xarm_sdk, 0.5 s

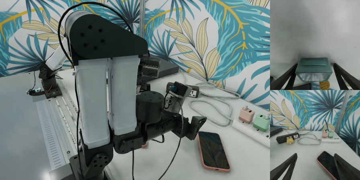R 324 -325 116, 100 2 -7, 2 -100 1, 93. L 312 -26 15, 9 13 -99, -81 59 0, 89. Camera -59 -598 432, 48 74 -48, 84 -54 0
right.set_servo_cartesian([324.0, -324.9, 115.8, 168.7, -85.9, 12.6])
right.set_gripper_position(850)
left.set_servo_cartesian([311.8, -25.9, 14.5, 179.9, 9.3, -126.1])
left.set_gripper_position(811)

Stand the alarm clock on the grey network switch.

left.set_servo_cartesian([312.2, -26.6, 14.5, 180.0, 9.2, -126.1])
left.set_gripper_position(427)
